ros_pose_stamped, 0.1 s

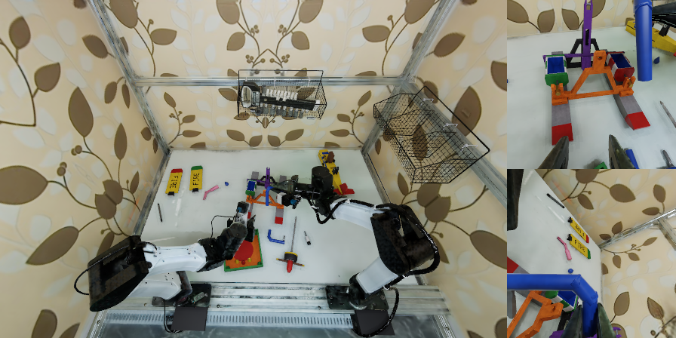R 337 -23 204, 27 95 -18, 56 0 83, 11. L 251 69 130, 84 -37 -39, -36 -93 8, 33. Camera -124 31 871, 64 3 -77, 2 -100 -2
right_pose: {position: {x: 0.3371, y: -0.0230, z: 0.2044}, orientation: {x: -0.315, y: -0.700, z: -0.634, w: 0.093}}
right_gripper: {position: 0.0111}
left_pose: {position: {x: 0.2506, y: 0.0689, z: 0.1300}, orientation: {x: 0.824, y: -0.132, z: 0.534, w: 0.137}}
left_gripper: {position: 0.0330}

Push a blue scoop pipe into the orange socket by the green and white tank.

right_pose: {position: {x: 0.3196, y: 0.0015, z: 0.2380}, orientation: {x: -0.163, y: -0.713, z: -0.680, w: 0.055}}
right_gripper: {position: 0.0000}
left_pose: {position: {x: 0.2506, y: 0.0688, z: 0.1301}, orientation: {x: 0.823, y: -0.132, z: 0.534, w: 0.137}}
left_gripper: {position: 0.0319}
